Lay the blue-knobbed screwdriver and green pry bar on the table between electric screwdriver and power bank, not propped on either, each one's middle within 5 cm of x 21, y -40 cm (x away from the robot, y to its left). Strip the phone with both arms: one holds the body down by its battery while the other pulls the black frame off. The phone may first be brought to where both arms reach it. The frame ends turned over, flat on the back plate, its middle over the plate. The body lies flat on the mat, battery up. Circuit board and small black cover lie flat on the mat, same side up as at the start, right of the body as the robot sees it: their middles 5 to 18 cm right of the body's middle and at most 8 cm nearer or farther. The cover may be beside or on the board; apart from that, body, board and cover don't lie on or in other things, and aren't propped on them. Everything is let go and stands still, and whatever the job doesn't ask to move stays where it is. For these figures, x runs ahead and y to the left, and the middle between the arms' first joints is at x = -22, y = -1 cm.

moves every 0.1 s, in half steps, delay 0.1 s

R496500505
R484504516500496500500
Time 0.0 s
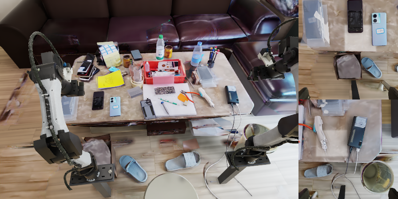C549 R638643415496586550599499510093 L417646389494589545599501511093

R464508536498492501500
R436512555498488501500
R412514573498486501500
R388514580501486502500
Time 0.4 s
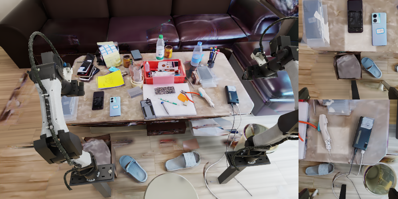C549 R631646419493588547599499516093 L417646389494589545599501511093

R362518582503486500500
R337526575504486502500
R313532562504486502500
R298538544507486503500
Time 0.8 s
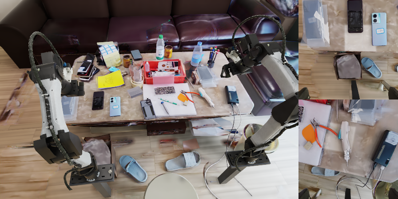C549 R602653431486590541595500532093 L417646389494589545599501511093

R285542523508488504500
R284546500508488504500
R291546480509490506500
R305544465509492506500
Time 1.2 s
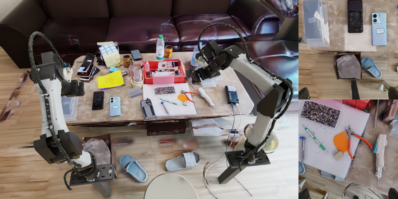C549 R565663430481590539589499546093 L417646389494589545599501511093

R329540453510494507500
R357532455510496507500
R392522462509500506500
R430508481509504506500
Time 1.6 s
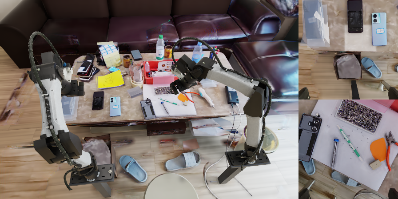C549 R539672419477589538585499553093 L417646389494589545599501511093

R464498498508506504500
R489492508508506504500
R495492511507506503500
R494494509504504502500
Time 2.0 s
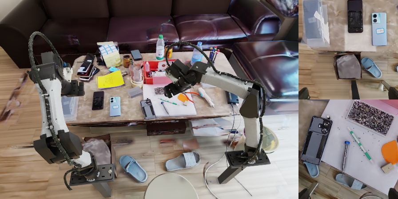C549 R535673418476588540585500552093 L417646389494589545599501511093

R497494507
R497496507
R496496505
R498498504
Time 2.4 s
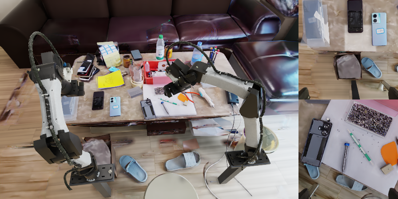C549 R535672418476588541586500551093 L417646389494589545599501511093

hold
hold
hold
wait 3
R494526502497504500460
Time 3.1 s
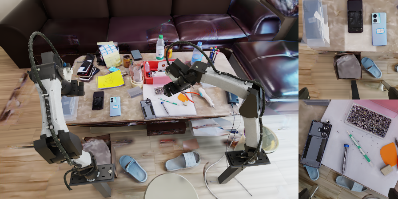C549 R535672419476588542586500551093 L417646389494589545599501511093

R490552503495506496460
R486576505492510496460
R486592505490510493474
R487594502488510494483
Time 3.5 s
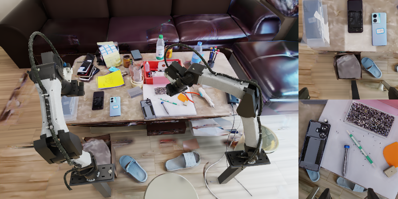C549 R533680420479589540588499547032 L417646389494589545599501511093

R484590502489512495500
R486582500490510497500
R487572499492510496500
R490562497493508497500
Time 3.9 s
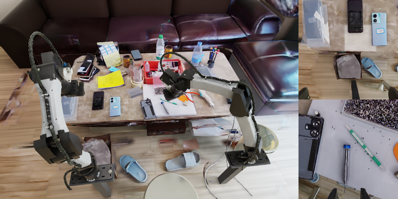C549 R531692421483591537591499542028 L417646389494589545599501511093

R495542496494506499500
R497534495496504498500
R498534494496504498500
R498538494495502496500
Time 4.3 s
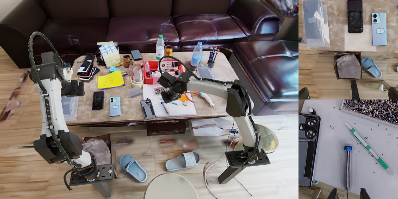C549 R530696422484592536592500540028 L417646389494589545599501511093

R498538494495502496500
R500536493494502495500
R500532493495502496500
R498528494495502496500
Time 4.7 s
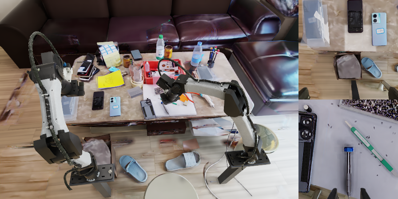C549 R529701422487593535592499538028 L417646389494589545599501511093

R498520494
R498514494
R498508494
R498504494
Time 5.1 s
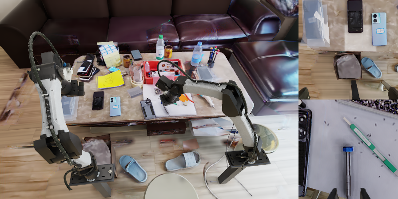C549 R529703422488593534593499537028 L417646389494589545599501511093

R498506494
R498506494
R499506496
R502506496
R502504496
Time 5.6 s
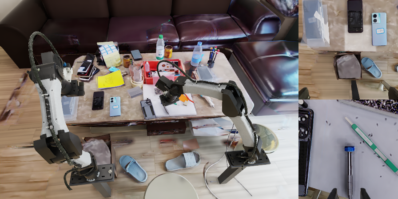C549 R529703421487593534593499538028 L417646389494589545599501511093

R500504497
R503504498
R502504496
R500504497
R502504499
R502504499
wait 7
R503520498
R505540497
R507556495500498500500
R499552498502496503500
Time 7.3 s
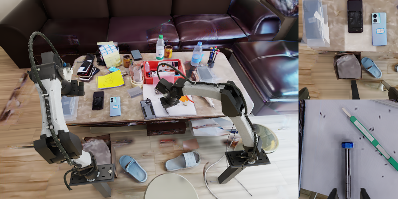C549 R531711420490594532592497538028 L417646389494589545599501511093

R491536504505496507500
R486524508506498508500
R486516508506498508500
R489518505505498507500
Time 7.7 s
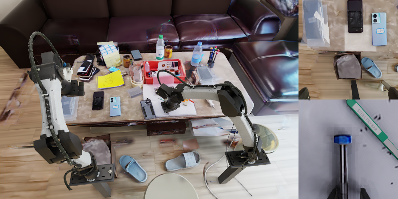C549 R532716419489594532593498538028 L417646389494589545599501511093

R492516503503498505500
R495514503
R495514503
R495514503
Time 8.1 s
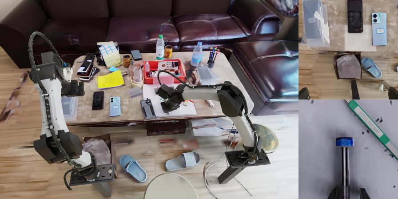C549 R531717420488594533593499538028 L417646389494589545599501511093

R494514502501498502472
R495514503501498502472
R504516502500498497489
R507514503500498497493
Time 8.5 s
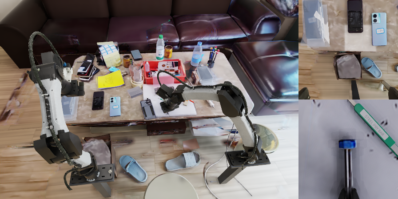C549 R530717420486593534592500538008 L417646389494589545599501511093

R505502504500498497493
R502490506500498497493
R501468504
R501448504
R501426504
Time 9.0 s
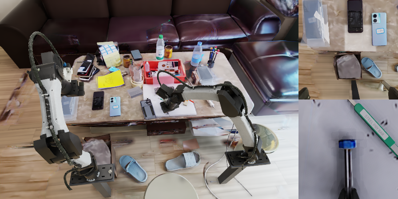C549 R530716419487593533592499539008 L417646389494589545599501511093

R499408506
R502424506
R505442504
R507458503
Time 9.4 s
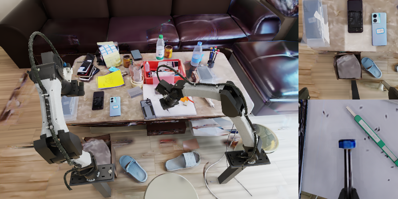C549 R529709420487594533592499539008 L417646389494589545599501511093

R502460503
R497458507
R496456508503500505493
R496460508505500507493
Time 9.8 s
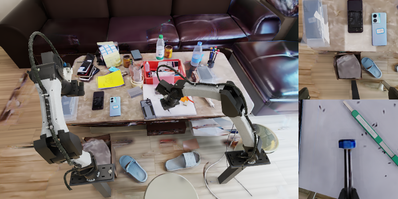C549 R530709419489594532592498539008 L417646389494589545599501511093

R496466505503500505493
R500478503
R498484501
R498492501
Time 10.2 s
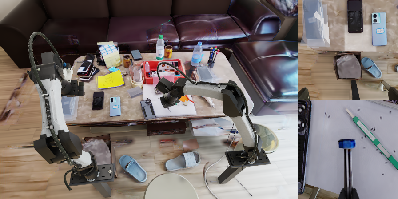C549 R530705420487594533592499539008 L417646389494589545599501511093

R498494501
hold
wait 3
R527500510
R556502519
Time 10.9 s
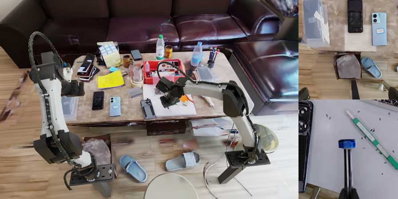C549 R530704420487593533592499539008 L417646389494589545599501511093

R580504529500504500493
R584510536
R578514533
R573518527500500503493
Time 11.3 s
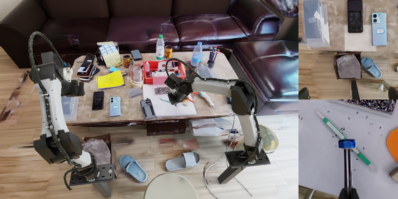C549 R543702424489593534593498536008 L417646389494589545599501511093

R570518526
R570516529
R571516530501498502493
R573516529501498502493
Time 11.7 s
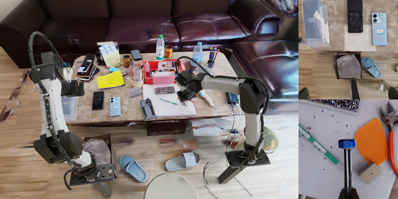C549 R556703429489594534594499534008 L417646389494589545599501511093

R573518527500498503493
R575518525500498503493
R573518527
R573518527498498501493
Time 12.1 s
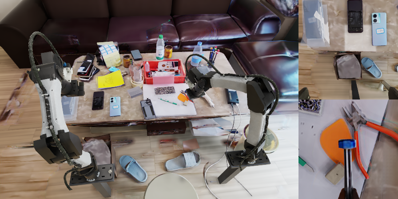C549 R570703434490593534595499532008 L417646389494589545599501511093

R572518525
R573520524498498501493
R575520523
R573520524
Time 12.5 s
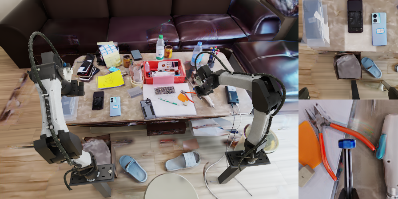C549 R585703440491593535596498529008 L417646389494589545599501511093

R573520524500496503493
R572520522
R571520520498496504493
R571518523
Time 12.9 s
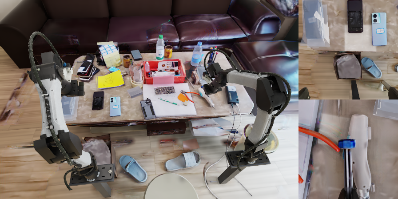C549 R599704444492593535596498527008 L417646389494589545599501511093

R571520523498496501493
R571520523
R569522524498496504493
R569524527498496504493
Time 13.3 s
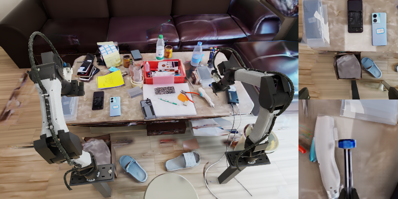C549 R613704448493593535597498525008 L417646389494589545599501511093

R556544527498496504493
R536560523498494504493
R515568514495492503493
R501572504495494503493
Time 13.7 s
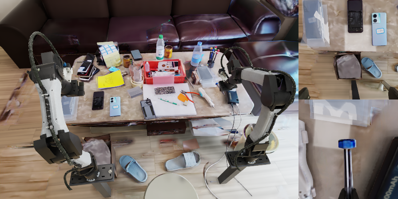C549 R623706452493593537597498524008 L417646389494589545599501511093

R493574497493494505493
R492576496493496505493
R494574495493496505493
R494568495493498505493
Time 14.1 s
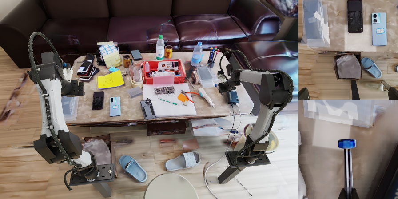C549 R622711453492593537597498526008 L417646389494589545599501511093

R494558495493498505493
R494556495493498505493
R494558492492498503493
R495562489492498503493
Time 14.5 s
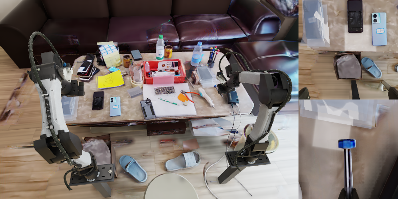C549 R622713454492592538597498526008 L417646389494589545599501511093

R496562488491498504493
R495556486491498504493
R495550489492498503493
R496546488492498503493
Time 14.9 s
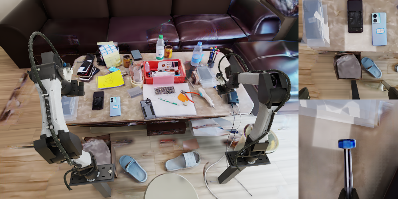C549 R622715454492592538596498526008 L417646389494589545599501511093

R495546486491498504493
R495546486491498504493
R497546485491498504493
R497540485492498503514
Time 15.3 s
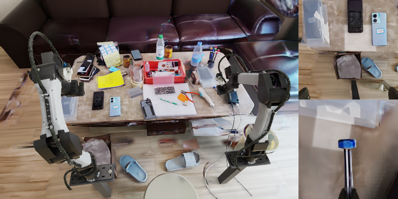C549 R622717453491593536596499527008 L417646389494589545599501511093

R499524491494500502513
R498506501498500501510
R499498506
R501498504
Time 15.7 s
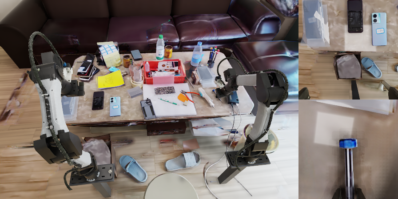C549 R622721451490594534596500527020 L417646389494589545599501511093

R501498504
R501498504
hold
hold
hold
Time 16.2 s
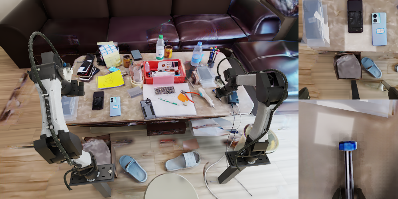C549 R622721452490594534596500527020 L417646389494589545599501511093

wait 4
R500476497
R500454497
R499424498
R499402498
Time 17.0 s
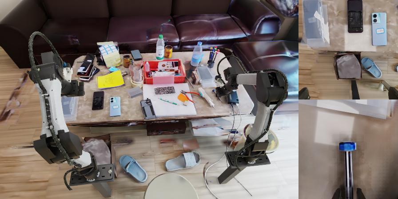C549 R622718452490594532596501527020 L417646389494589545599501511093

R499408496
R473426487504492499508
R448452476500486500508
R425470470499478498505 L500522517503500500500
